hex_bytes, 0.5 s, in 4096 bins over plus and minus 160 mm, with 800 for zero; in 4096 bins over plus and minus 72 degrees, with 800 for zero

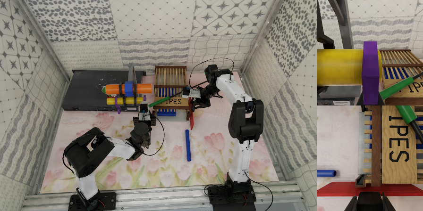R 162 813 558, -50 87 0, 1 1 100, 34. L -78 754 513, -1 -1 100, 100 3 1, 10. Camera 928, -2 82 57, 100 2 0

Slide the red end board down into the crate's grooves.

7F87F680A8057FF803A457F87587FA8097F680EFFF
